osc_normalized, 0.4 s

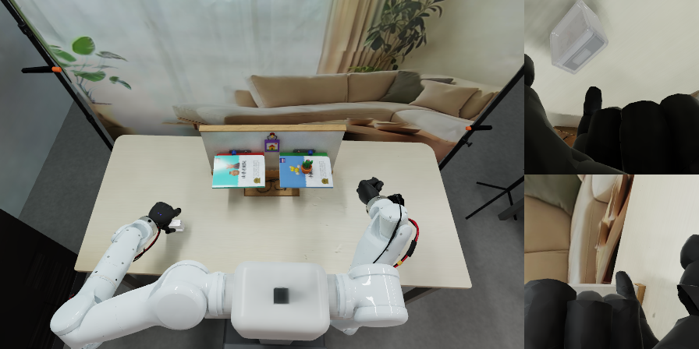R 418 -367 273, 42 -61 -67, -83 -56 -1, 58, tips -22 -117 200, -18 -186 197, -20 -127 109, -5 -129 101, 11 -124 92. L 357 418 91, 3 -27 -96, 100 -1 3, 51, tips -36 104 193, -34 164 190, -34 122 110, -15 126 104, -3 128 97. Camera -146 24 1277, 52 2 -85, 1 -100 -2

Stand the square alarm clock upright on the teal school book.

[0.000, 0.000, 0.000, 0.000, 0.000, 0.000, -0.27, 0.000, 0.000, 0.000, 0.000, 0.000, 0.000, 0.000, 0.000, 0.000, 0.000, 0.000, 0.000, 0.000, 0.000, 0.000, 0.005, 0.000, -0.043, 0.000, 0.000, 0.000, -0.14, 0.000, 0.000, 0.000, 0.000, 0.000, 0.000, 0.000, 0.000, 0.000, 0.000, 0.000, 0.000, 0.000, 0.000, 0.000]
